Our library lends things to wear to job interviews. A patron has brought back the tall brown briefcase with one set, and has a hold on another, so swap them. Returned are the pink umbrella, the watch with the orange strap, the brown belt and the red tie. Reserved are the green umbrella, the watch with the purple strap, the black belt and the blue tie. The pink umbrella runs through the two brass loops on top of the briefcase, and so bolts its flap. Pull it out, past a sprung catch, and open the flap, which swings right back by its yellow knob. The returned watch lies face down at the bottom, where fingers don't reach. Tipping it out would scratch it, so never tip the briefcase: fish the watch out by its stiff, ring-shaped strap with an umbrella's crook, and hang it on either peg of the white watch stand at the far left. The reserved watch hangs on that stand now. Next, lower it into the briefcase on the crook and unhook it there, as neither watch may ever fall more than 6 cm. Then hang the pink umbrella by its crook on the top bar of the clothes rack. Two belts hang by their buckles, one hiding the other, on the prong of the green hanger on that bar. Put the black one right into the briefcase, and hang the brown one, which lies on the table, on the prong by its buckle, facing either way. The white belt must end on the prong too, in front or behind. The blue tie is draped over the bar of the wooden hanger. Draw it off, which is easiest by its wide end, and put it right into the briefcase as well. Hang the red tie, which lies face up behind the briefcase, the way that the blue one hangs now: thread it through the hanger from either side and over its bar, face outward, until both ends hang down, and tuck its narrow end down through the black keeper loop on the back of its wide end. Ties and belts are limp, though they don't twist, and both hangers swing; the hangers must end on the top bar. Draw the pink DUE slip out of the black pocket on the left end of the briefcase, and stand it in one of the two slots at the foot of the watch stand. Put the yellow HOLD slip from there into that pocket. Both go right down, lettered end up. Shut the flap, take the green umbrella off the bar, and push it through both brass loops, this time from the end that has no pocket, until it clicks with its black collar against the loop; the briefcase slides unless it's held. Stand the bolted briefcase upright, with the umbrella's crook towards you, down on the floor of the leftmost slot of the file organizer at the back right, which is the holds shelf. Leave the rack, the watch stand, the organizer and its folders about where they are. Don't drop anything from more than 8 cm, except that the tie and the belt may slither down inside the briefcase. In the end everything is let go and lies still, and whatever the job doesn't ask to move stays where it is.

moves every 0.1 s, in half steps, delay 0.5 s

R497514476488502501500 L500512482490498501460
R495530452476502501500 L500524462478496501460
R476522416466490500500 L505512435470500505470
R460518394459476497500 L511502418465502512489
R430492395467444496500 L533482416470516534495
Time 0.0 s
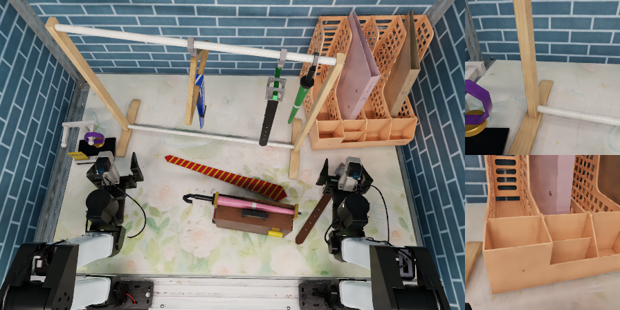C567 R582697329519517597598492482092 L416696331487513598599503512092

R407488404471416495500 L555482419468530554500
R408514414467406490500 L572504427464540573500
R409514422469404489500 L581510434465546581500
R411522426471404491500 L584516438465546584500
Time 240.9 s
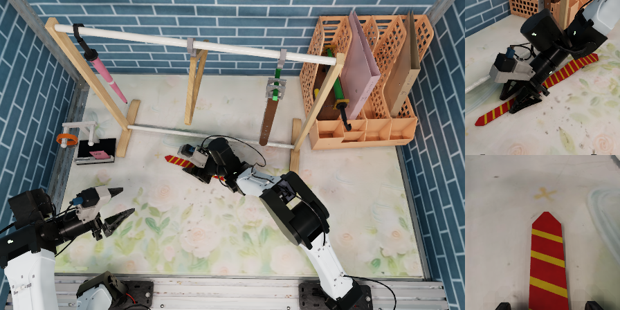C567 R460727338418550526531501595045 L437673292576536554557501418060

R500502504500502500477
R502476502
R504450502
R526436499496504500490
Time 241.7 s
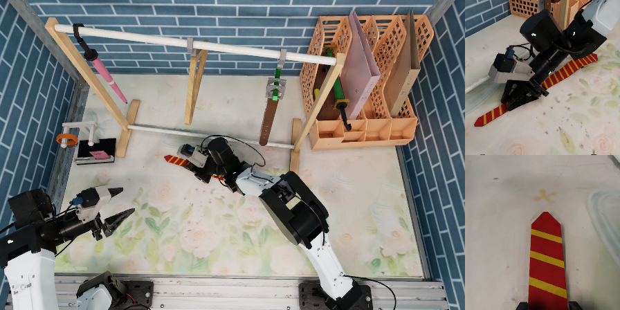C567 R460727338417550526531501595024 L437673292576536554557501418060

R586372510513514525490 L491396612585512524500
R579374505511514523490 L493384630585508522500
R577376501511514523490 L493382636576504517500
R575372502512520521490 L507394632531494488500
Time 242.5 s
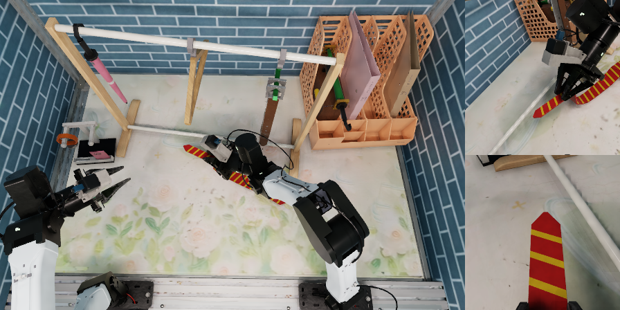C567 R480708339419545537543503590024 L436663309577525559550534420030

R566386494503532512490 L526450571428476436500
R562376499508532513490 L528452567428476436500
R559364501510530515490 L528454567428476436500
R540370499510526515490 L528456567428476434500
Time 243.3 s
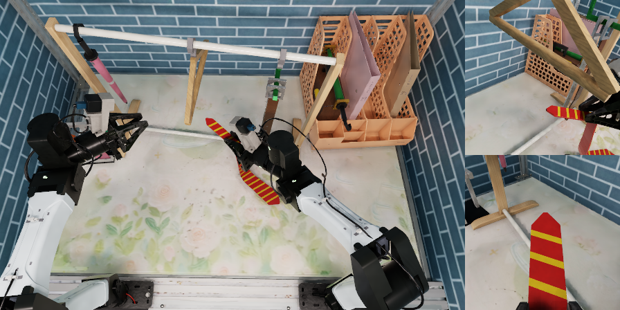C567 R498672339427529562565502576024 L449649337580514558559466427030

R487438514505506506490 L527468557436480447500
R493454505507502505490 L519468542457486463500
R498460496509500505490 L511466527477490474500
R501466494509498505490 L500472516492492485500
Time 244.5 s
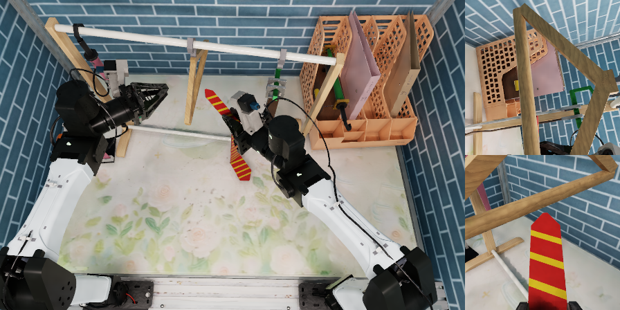C567 R497652343432521570572501569024 L460642351580512558527406482030

R504472496506500503490 L498494502
R504476496
R502488498
hold
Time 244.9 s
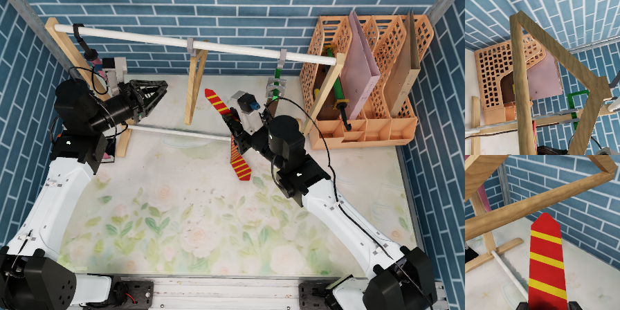C567 R497651343432521570572501569024 L460640352580511560527406481030

R500504500
R500506500
R500506500
R500504500
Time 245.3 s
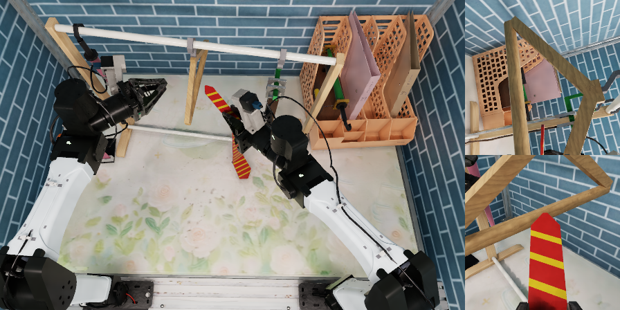C567 R497647343432517571572501569024 L460639353579509561527406479030

R500504500
R500506500
R500506500
R500504500
R500506500
R491510505496496496490
R479516508491492493490
R470510518493492493490
R463514524491490491490
R461526529491490491490
R461526531489488491490
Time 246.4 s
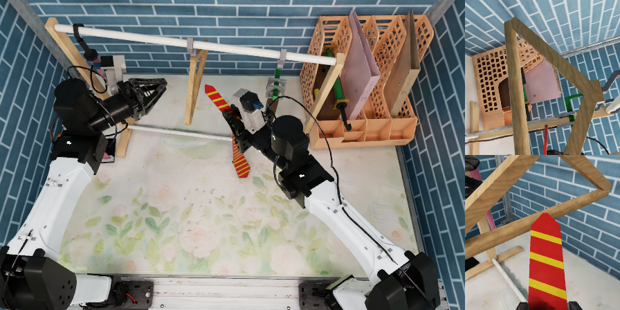C567 R497647342432517571572500569024 L460639353579509561527406479030

R466528534489486493490
R470524536491486493490
R470526536491486495490
R470526538491486495490
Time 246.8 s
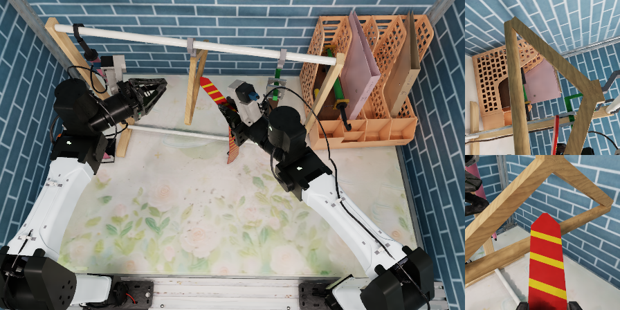C567 R493642346430516570570499571024 L460639353579509561527406479030

R470518538494490497490
R470508534498492498490
R478514521
R487522512496496496490
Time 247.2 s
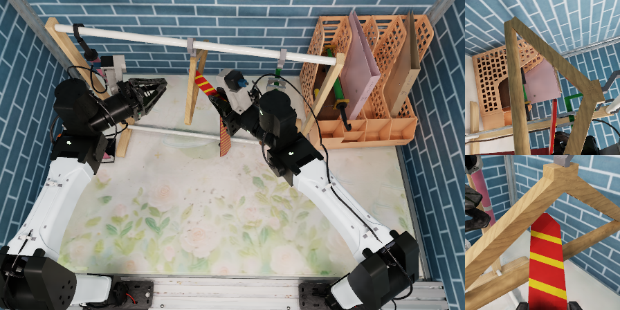C567 R488641350427517566567499575024 L460639353579509561527406479030

R493532507493496495490
R493534507493498495490
R493536507493498495490
R493534507493498495490
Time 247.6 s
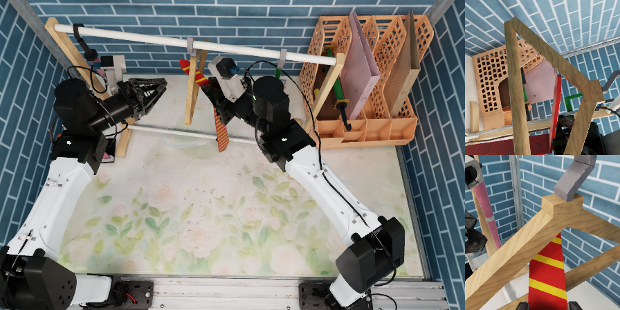C567 R484637355424515563564499577024 L460639353579509561527406479030

R495532507494498497490
R494524505494498497490
R498510500
hold
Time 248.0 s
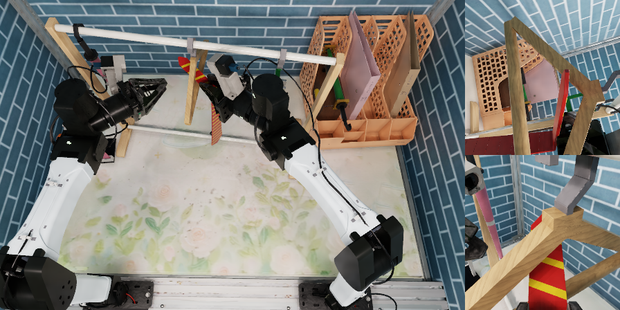C567 R483637356423514563563499578024 L460639353579509561527406479030

R500494500
R500492500
R500494500
hold
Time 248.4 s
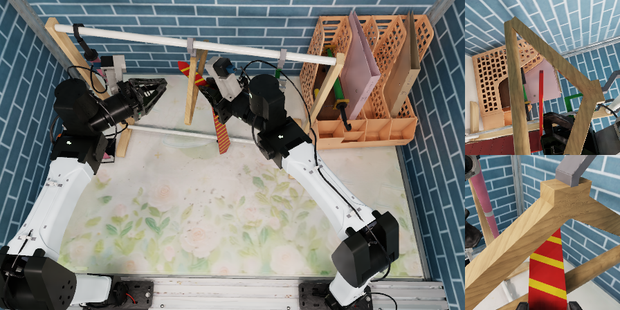C567 R482641357423518562563500578024 L460639353579509561527406479030

hold
hold
hold
hold
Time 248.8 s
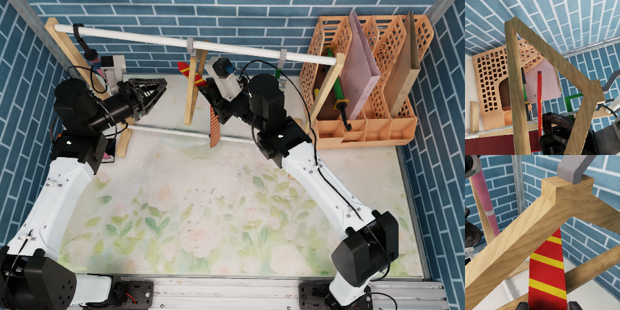C567 R482641356423518561562500578024 L460639353579509561527406479030

hold
hold
hold
hold
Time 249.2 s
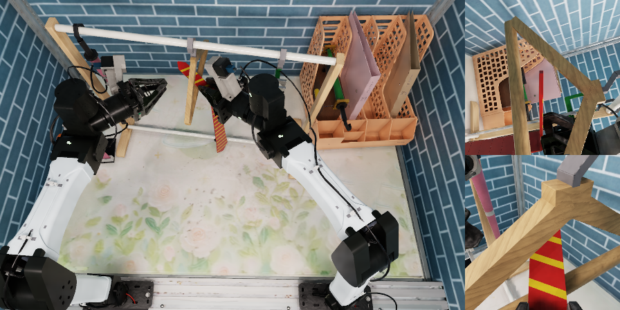C567 R482641356423518561562500578024 L460639353579509561527406479030

hold
hold
hold
hold
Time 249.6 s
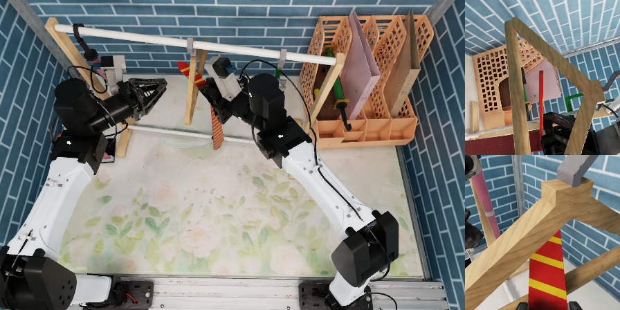C567 R482641356423518561562500578024 L460639353579509561527406479030

hold
hold
hold
hold
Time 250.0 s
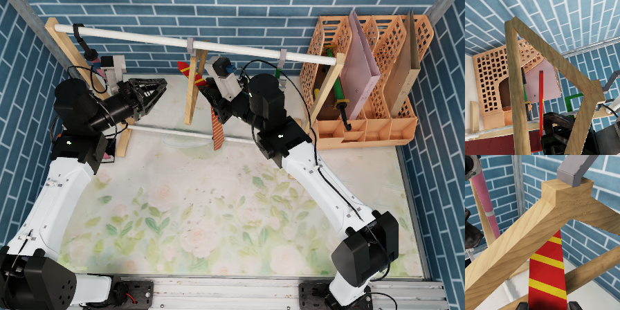C567 R482641356423518561562500578024 L460639353579509561527406479030

hold
hold
hold
hold
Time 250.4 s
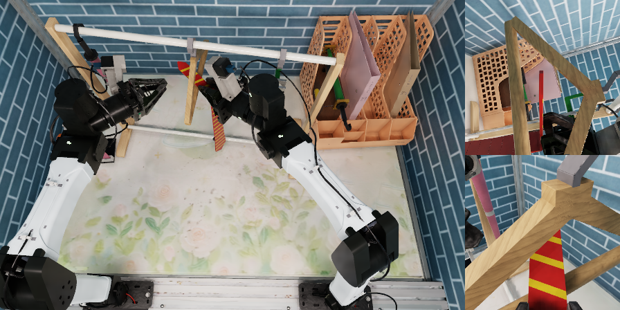C567 R482641356423518561562500578024 L460639353579509561527406479030

hold
hold
hold
hold
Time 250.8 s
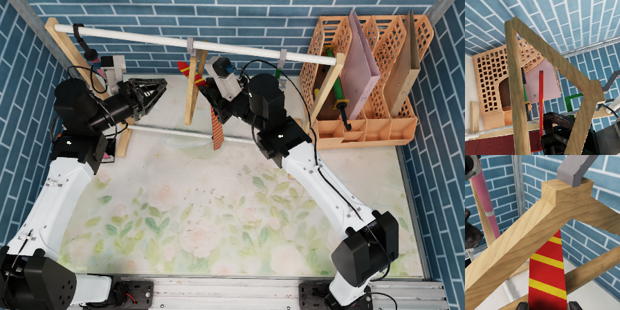C567 R482641356423518561562500578024 L460639353579509561527406479030

L510498513502496500500
L519494528506494499500
L535494540506494499500
L546490547506496499500
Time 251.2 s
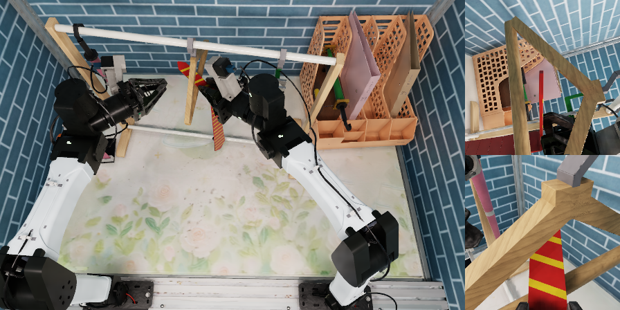C567 R482641356423518561562500578024 L460639353579509561527406479030

L552486546506496499500
L551484544508498499500
L544490531504500498500
L535496522500500498500
L517494512
L507490507
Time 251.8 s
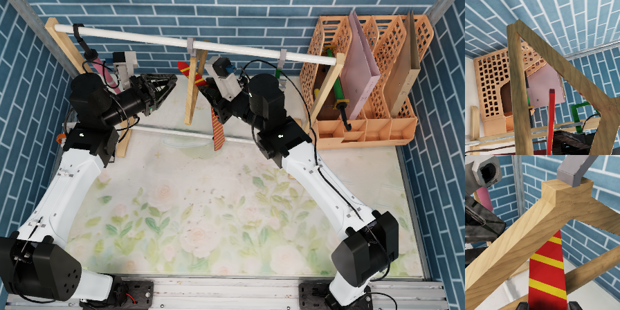C567 R482641356423518561562500578024 L466641358578510561528406480030

L502490504
L500492502
L502494502500500498470
L502494502500500498470
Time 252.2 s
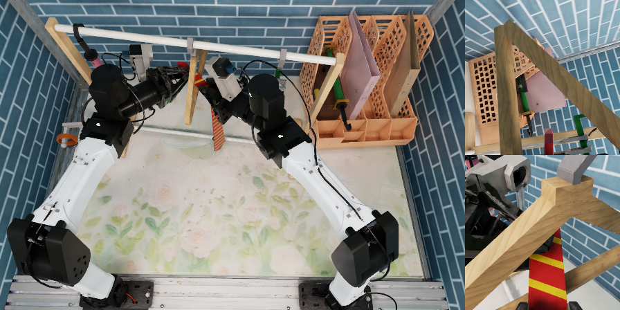C567 R482641356423518561562500578024 L473642363579510560529407479030

L502494502500500498490
hold
hold
hold
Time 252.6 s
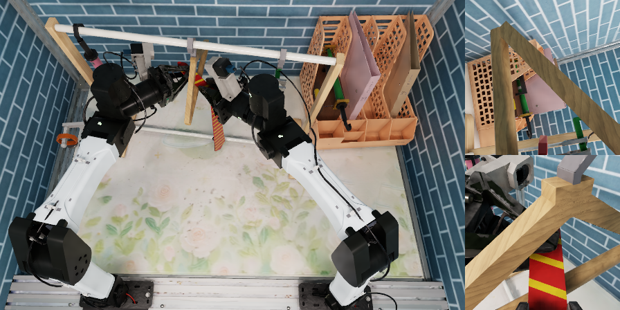C567 R482641356423518561562500578024 L473642364579510561528407478010

hold
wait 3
R500498500502500500517
R500498500502500500517
R500498500502500500515
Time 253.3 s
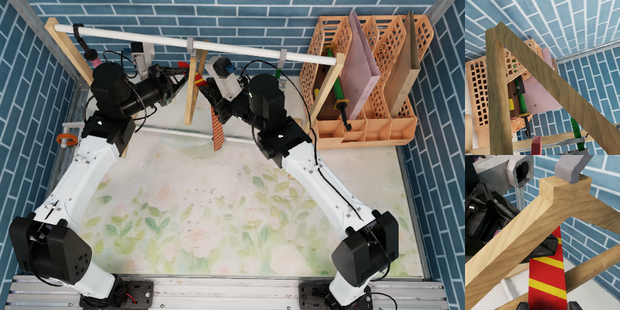C567 R482641357423518561562500578024 L474641364579509560528407478003

L500498496
L501494494
L501494494
R519488486502500502500 L501494494
R533474472506500503500 L502494496
R551468456507502507500 L500496496
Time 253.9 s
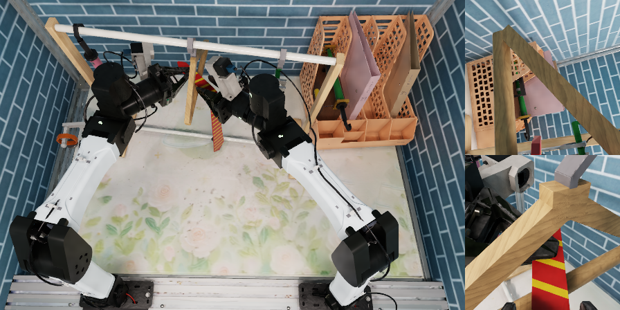C567 R482641357423517562562500578039 L473642365578510562527406481003

R563454449511504511500 L500496496
R558462443516518516500 L476468505505490493497
R548480442517532522500 L453442513504478483497
R543516435515542524500 L440444519497468476497
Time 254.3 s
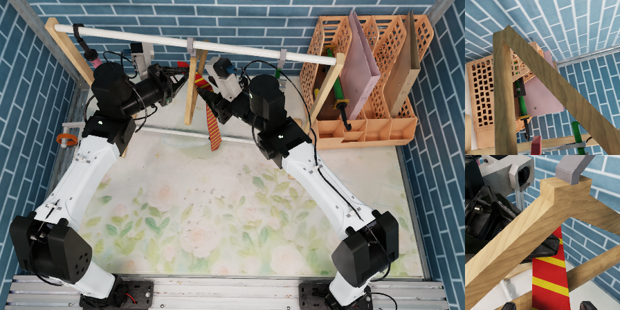C567 R483642356423518561562500578039 L473641365578510562527406481003

R540536425513548527500 L428448524495460470497
R546550424513552529500 L419450515494450466497
R553546432516556530500 L416460508494444464497
R546568446513556527500 L421474495494442462497
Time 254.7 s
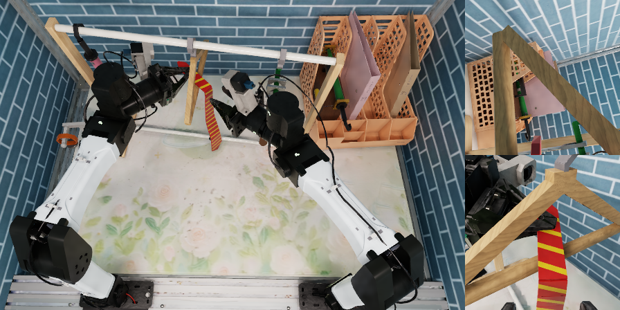C567 R492640347425513565566498575039 L473641365578510562527406481003

R537592457509558523500 L424476489496442462497
R524602467504550516500 L425482478500444464497
R515612472499542510500 L424486472502446464497
R514584482499530506500 L432496468506456463497
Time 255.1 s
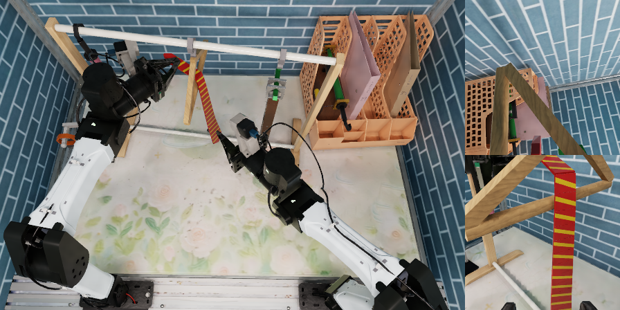C567 R496654332438508578578500562039 L465637368567505574520403488003

R511554489498520504500 L440502467508464465497
R504514502503512506500 L456532483504474467497
R497496508502506504500 L472558497503482472497
R495498507 L482568502503488473497
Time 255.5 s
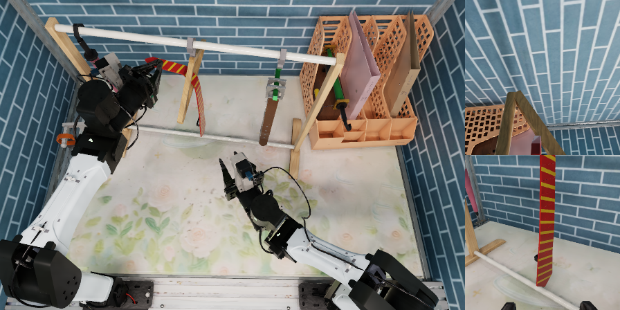C567 R497674321455505589589501545039 L455637366546501589509400496003

R494500505 L486572502503490475497
R494502505 L496574502501494476497
R495502507 L502570502501496476497
R495502507 L510568501501498478497
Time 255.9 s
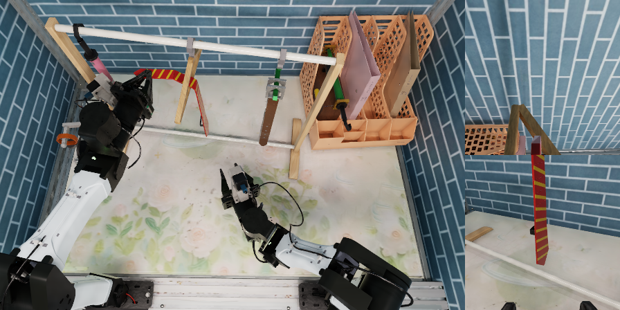C567 R498682319462505592593500538039 L448641362531496595497400497003

R494502505 L514572500499500478497
R496502504 L518574500498502482497
R498504502 L520578502494504485497
R498504500 L524582501491508489497
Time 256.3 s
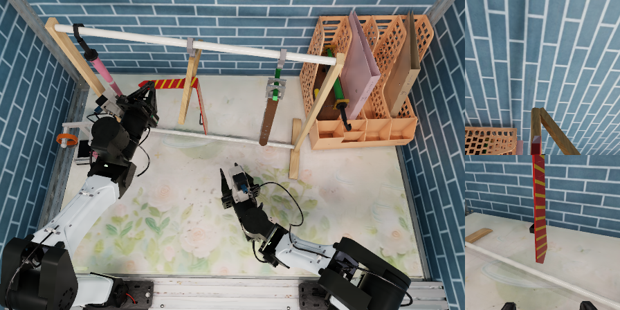C567 R498682319462505593593500538039 L448652362529493596488401496003

L528582499489512491497
L522566501489508493497
L515554506489504495497
L509542505490502497497
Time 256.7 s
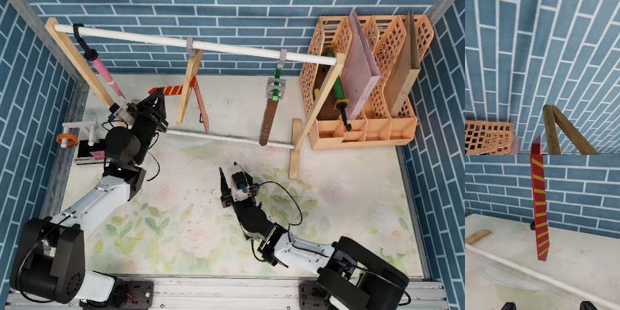C567 R497682319463505593593501537039 L452660362530488595479402495003

L504532502492502497497
L502524500494500497497
L502520500496500496497
L502522500494500497540
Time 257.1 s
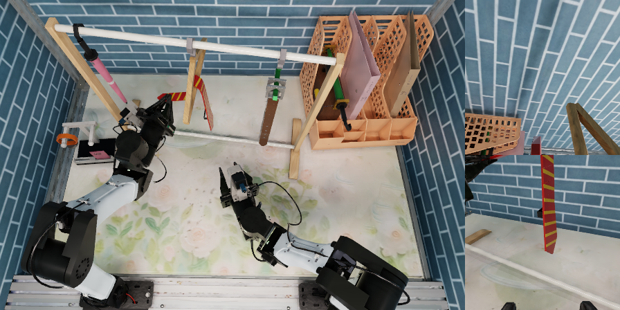C567 R497682320463505593593500537039 L456668364533490594477403498003

L500520500494500497540
L500518500496500496540
L500514498496500498520
L500512498498500498512
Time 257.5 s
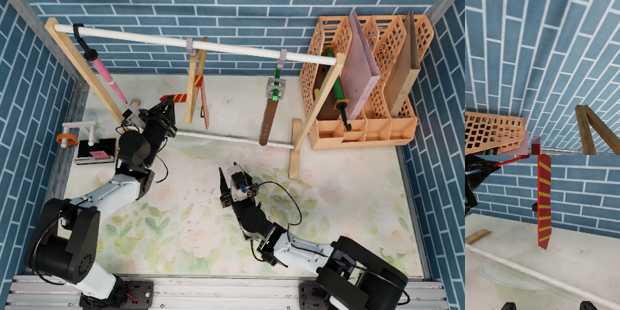C567 R497682320463505593593500537039 L456670364533492594477403499003

L500508498
L498506498
L498504498
hold
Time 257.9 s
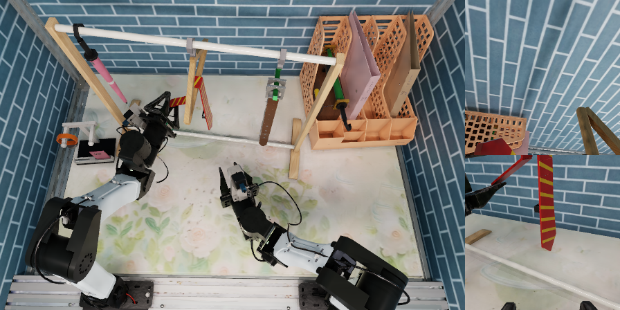C567 R497682320463505593593501537039 L456671364534493594476403501054

L481512496498500500500
L465524492
L455528491
L445520494
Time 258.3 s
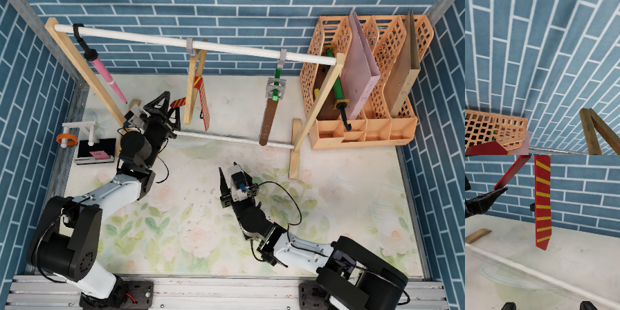C567 R497682320463505593593500537039 L457673364534493594475403502061

L452494481506502499460
L460474464508502499460
L477468440508500503479
L487452423513498505500
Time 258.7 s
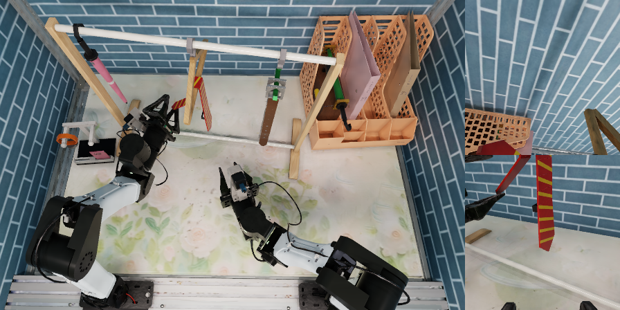C567 R497682320463505593593500537039 L454676363533495594475403503061

L495448420524490532500
L496458428529482559500
L512468444537472594500
L519472456544466618500
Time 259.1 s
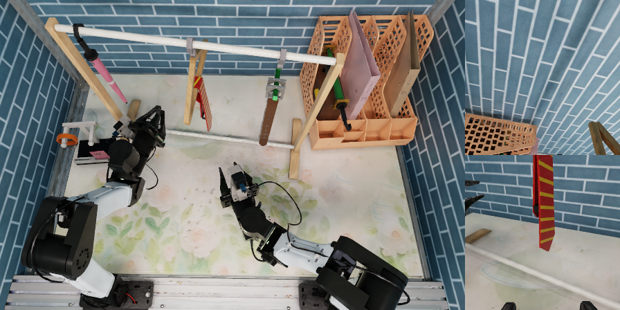C567 R497682320463505593593500537039 L446681360532498595476403506022

L529486469543464632500
L532498476542462638500
L534498480542462636500
L536504480539464632500
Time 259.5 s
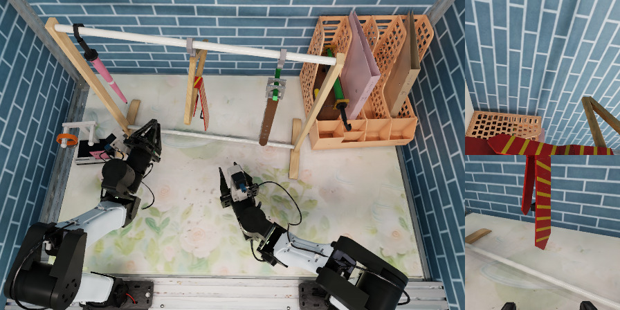C567 R497682320463505593593500537039 L446677347530495595490400498021

L534492484537468615500
L537480490537474598500
L532480494528484567500
L530480499521494544500
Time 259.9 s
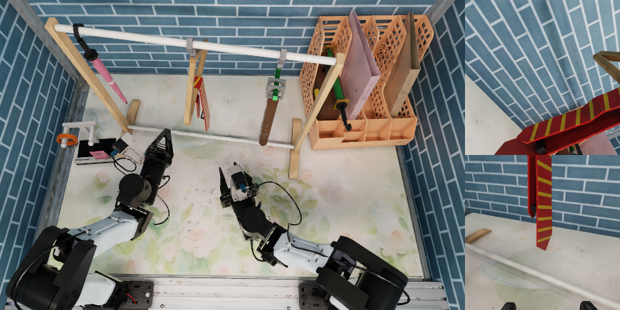C567 R497682320463505593593500537039 L456677341524492597548414481021

L516476502515496522500
L507478505512496513500
L503482508507496507500
L503484508505498506500
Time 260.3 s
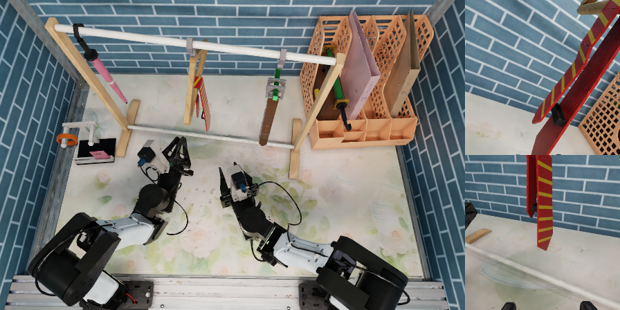C567 R497682320463505593593500537039 L465680337521488597586455476021

L503484508504498504500
L503484508
L503488506
L500494504
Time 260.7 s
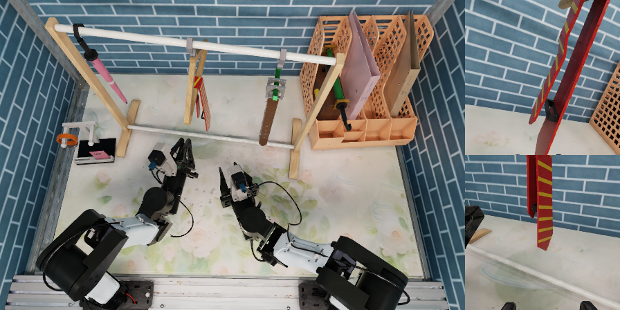C567 R497682320463505593593500537039 L467680336521486597591468475021

hold
hold
hold
L498508520496494504500
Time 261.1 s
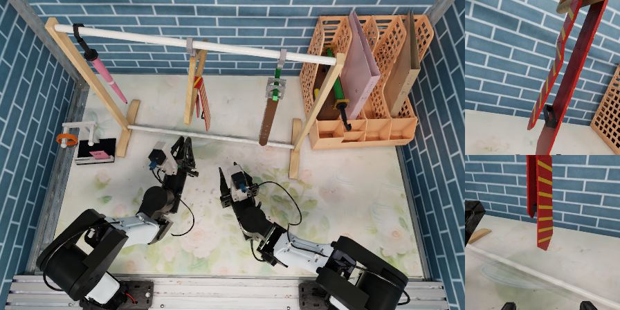C567 R497682320463505593593500537039 L468678337521484596592469475021

L498512538495490511500
L509508559497490512500
L516512571497490512500
L516512573497490510500
